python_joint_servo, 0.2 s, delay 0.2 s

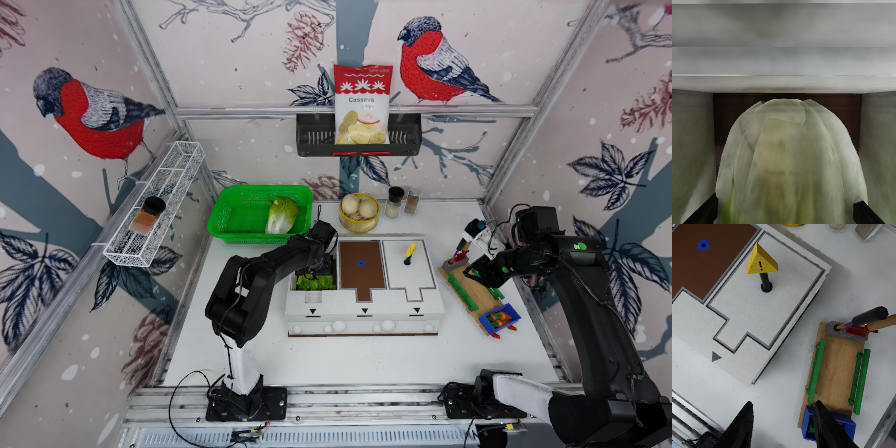R joints -5 69 80 -77 -19 -35, 254 -273 266, 41 29 -87, 57 -82 0, 43. L joints -27 109 74 -37 -9 -26, 383 144 58, 34 1 -94, 1 -100 0, 72. Camera -113 78 878, 65 -1 -76, -1 -100 0
right.servo_j([-0.082, 1.202, 1.396, -1.342, -0.329, -0.616])
right.gripper.move(0.043)
left.servo_j([-0.467, 1.901, 1.290, -0.649, -0.151, -0.454])
left.gripper.move(0.072)

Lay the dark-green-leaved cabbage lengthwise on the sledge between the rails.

right.servo_j([-0.097, 1.231, 1.425, -1.370, -0.403, -0.575])
left.servo_j([-0.467, 1.892, 1.298, -0.672, -0.143, -0.448])
left.gripper.move(0.031)
